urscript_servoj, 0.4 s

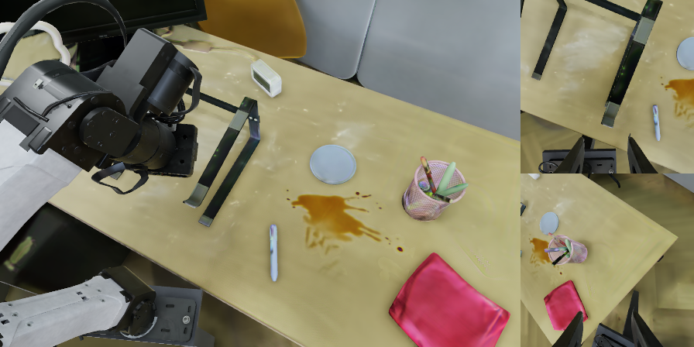R joints -3 66 78 -79 -24 -11, 230 -341 266, 38 39 -84, 29 -91 -29, 42. L joints -31 62 72 -79 -11 -27, 200 319 236, 41 -1 -91, -3 -100 0, 38. Camera -75 148 695, 48 8 -87, 9 -100 -4
servoj([-0.0516, 1.1473, 1.3530, -1.3760, -0.4160, -0.1913]) # right
rq_move(137) # right
servoj([-0.5424, 1.0872, 1.2541, -1.3739, -0.1938, -0.4739]) # left
rq_move(148) # left

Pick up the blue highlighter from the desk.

servoj([-0.0071, 1.1026, 1.2447, -1.3185, -0.6098, -0.2425]) # right
rq_move(138) # right
servoj([-0.8238, 1.0985, 1.1398, -1.3214, -0.3221, -0.8197]) # left
rq_move(149) # left
